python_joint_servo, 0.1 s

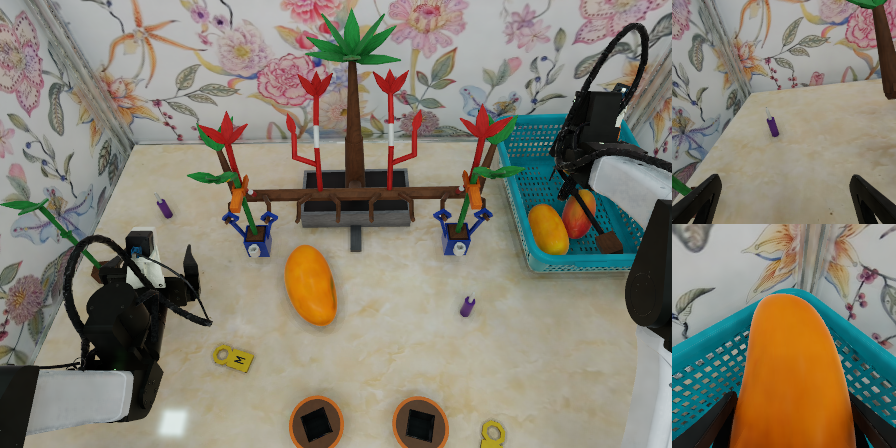R joints -5 134 106 -9 26 18, 617 -435 114, 68 -50 -54, -60 -80 0, 70. L joints 2 87 13 63 -9 10, 367 342 125, 97 19 -16, 16 -97 -21, 93. Camera -2 -1 710, 59 7 -80, 4 -100 -5
right.servo_j([-0.089, 2.330, 1.844, -0.154, 0.455, 0.317])
right.gripper.move(0.070)
left.servo_j([0.028, 1.515, 0.232, 1.107, -0.163, 0.178])
left.gripper.move(0.093)

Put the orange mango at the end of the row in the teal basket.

right.servo_j([-0.099, 2.440, 1.871, -0.023, 0.487, 0.300])
right.gripper.move(0.065)
